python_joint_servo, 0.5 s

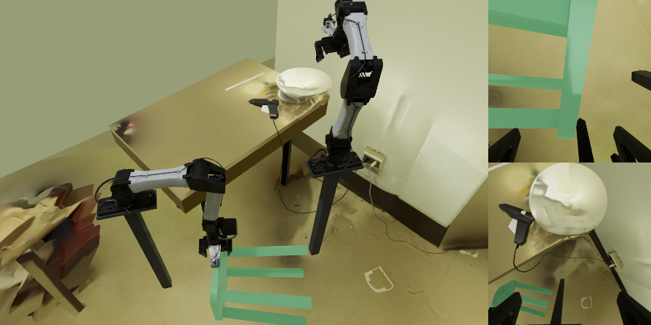R joints -13 76 98 -83 -5 -12, 278 -448 1004, 49 -1 -87, 1 -100 2, 95. L joints -102 174 72 13 7 87, -83 117 349, -13 1 -99, 16 99 -1, 95. Camera -777 97 1610, 69 -12 -72, -21 -98 -4
right.servo_j([-0.224, 1.335, 1.711, -1.447, -0.089, -0.215])
right.gripper.move(0.095)
left.servo_j([-1.785, 3.034, 1.251, 0.235, 0.125, 1.517])
left.gripper.move(0.095)

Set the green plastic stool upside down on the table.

left.servo_j([-1.774, 3.102, 1.301, 0.215, 0.155, 1.548])
